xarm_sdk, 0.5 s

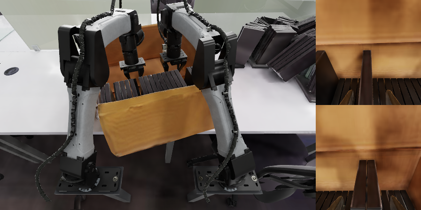R 432 -68 103, -4 -2 -100, 29 -96 1, 57. L 383 99 96, -21 -6 -98, 28 -96 0, 40. Camera -95 -5 546, 60 1 -80, 0 -100 -1
right.set_servo_cartesian([432.2, -68.3, 103.4, 179.4, 2.3, 16.7])
right.set_gripper_position(519)
left.set_servo_cartesian([383.1, 99.1, 95.9, -179.9, 12.6, 16.3])
left.set_gripper_position(364)

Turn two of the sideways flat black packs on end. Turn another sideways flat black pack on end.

right.set_servo_cartesian([431.6, -68.6, 102.0, 179.4, 2.5, 16.6])
right.set_gripper_position(516)
left.set_servo_cartesian([381.8, 99.5, 96.1, -179.7, 12.8, 16.3])
left.set_gripper_position(360)
